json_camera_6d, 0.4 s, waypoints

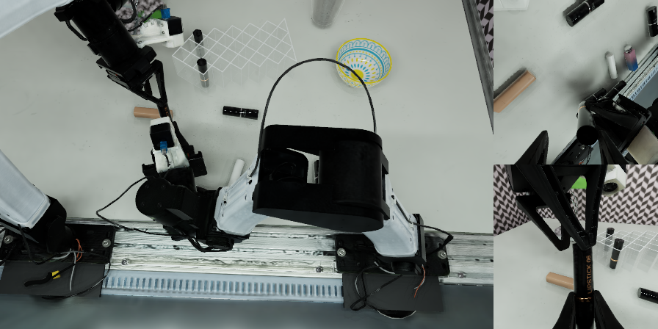R -141 -61 684, -23 -86 46, 97 -22 7, 18. L -164 -121 658, 37 60 71, 67 36 -65, 49. Camera 699, 1 -38 -92
{"right": {"position": [-0.141, -0.061, 0.684], "rotation": [-0.044, -0.463, -0.885, 0.973, -0.222, 0.068], "gripper": 0.018}, "left": {"position": [-0.164, -0.121, 0.658], "rotation": [0.650, -0.712, 0.267, 0.666, 0.364, -0.651], "gripper": 0.049}}

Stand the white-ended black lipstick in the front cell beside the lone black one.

{"right": {"position": [-0.146, -0.060, 0.679], "rotation": [-0.016, -0.456, -0.890, 0.975, -0.206, 0.088], "gripper": 0.005}, "left": {"position": [-0.156, -0.109, 0.654], "rotation": [0.648, -0.717, 0.257, 0.653, 0.348, -0.673], "gripper": 0.050}}
